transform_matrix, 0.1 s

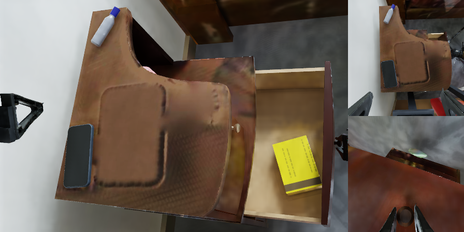R 402 -188 93, 27 57 -78, -93 -7 -37, 22. L 278 262 796, 47 -2 -88, -4 -100 1, 92. Camera 148 -200 1196, 26 41 -87, 12 -91 -39
right matrix: 0.263 -0.926 0.272 0.402 -0.821 -0.066 0.567 -0.188 -0.507 -0.372 -0.777 0.093; gripper: 0.022
left matrix: 0.884 -0.035 0.466 0.278 -0.027 -0.999 -0.024 0.262 0.466 0.008 -0.885 0.796; gripper: 0.092

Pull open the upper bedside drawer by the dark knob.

right matrix: 0.256 -0.926 0.276 0.404 -0.828 -0.063 0.557 -0.190 -0.498 -0.371 -0.783 0.093; gripper: 0.011
left matrix: 0.884 -0.035 0.466 0.278 -0.027 -0.999 -0.024 0.262 0.467 0.008 -0.884 0.796
